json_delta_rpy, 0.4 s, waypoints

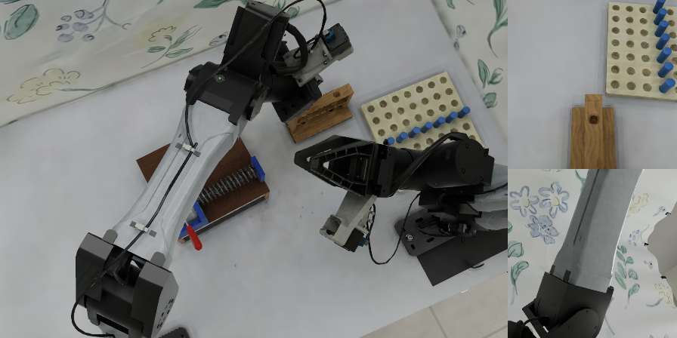R 150 -59 313, 35 83 44, -52 -21 82, 36. L 284 -151 190, -1 -72 -69, -100 -1 2, 1. Camera 44 70 899, 21 -10 -97, -43 -90 0

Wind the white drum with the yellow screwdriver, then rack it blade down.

{"right": {"position": {"x": 0.2, "y": -0.1, "z": 0.1}, "rotation": {"roll": 0.0, "pitch": -0.1, "yaw": -0.1}, "grip": 0.40}, "left": {"position": {"x": -5.4, "y": 32.1, "z": 75.6}, "rotation": {"roll": -8.3, "pitch": 13.4, "yaw": 2.7}, "grip": 0.00}}
